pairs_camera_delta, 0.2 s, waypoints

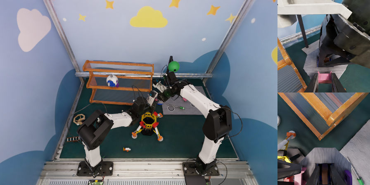R 147 33 891, -35 29 89, 72 -53 45, 18. L 115 55 864, 69 -36 63, 70 56 -46, 24. Camera 882, 2 -64 -77

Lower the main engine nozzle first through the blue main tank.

R: position x=+2 y=+0 z=-8 rotation rx=-0.8 ry=+0.3 rz=+1.1 grip=+1 | L: position x=-2 y=+0 z=+2 rotation rx=-0.4 ry=-0.6 rz=-0.1 grip=-14
